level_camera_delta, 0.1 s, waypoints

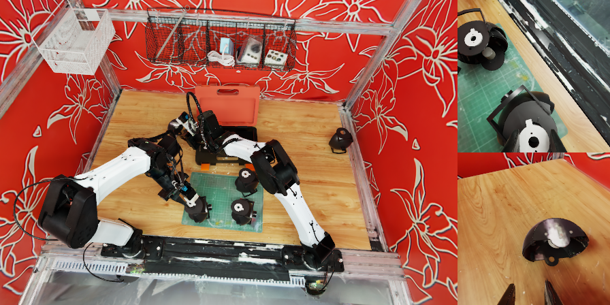R -166 821 607, -77 48 42, 48 -1 88, 23. L -112 769 295, 57 74 -36, -60 7 -80, 26. Camera 897, 2 84 54, 100 -2 0

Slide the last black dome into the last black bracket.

R496509496498499499499 L500500500501500500497
